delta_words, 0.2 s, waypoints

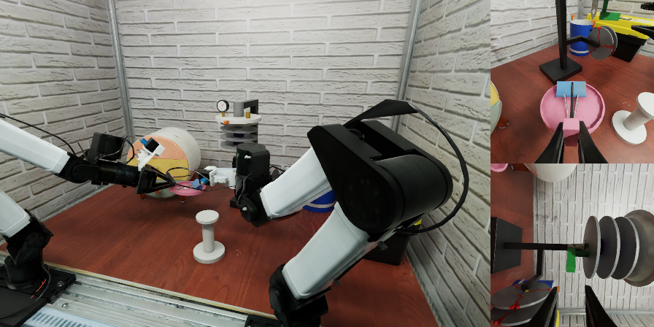R 0 233 668, -5 -1 100, -4 -100 -1, 28. L -222 302 715, 86 33 38, 42 -4 -91, 14. Camera 462, 0 32 95, 100 0 0

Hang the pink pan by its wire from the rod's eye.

R away 1 tipaway 0 open 1 L right 30 up 30 tipaway 3 ccw 2 tipright 3 close 14
